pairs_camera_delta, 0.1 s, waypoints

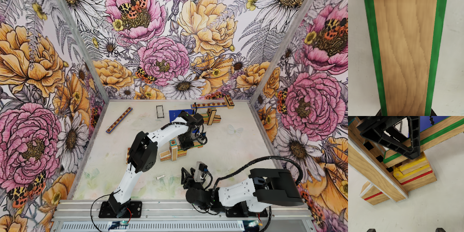R 71 282 792, -34 -50 80, 86 18 48, 54. L 61 177 870, -1 64 77, 25 74 -62, 31. Camera 866, 1 -64 -77

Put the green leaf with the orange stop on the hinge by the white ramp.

R: position x=+4 y=-1 z=+0 rotation rx=+1.2 ry=+1.0 rz=+1.5 grip=-1 | L: position x=-4 y=-3 z=-4 rotation rx=+0.7 ry=-1.1 rz=-0.2 grip=-31
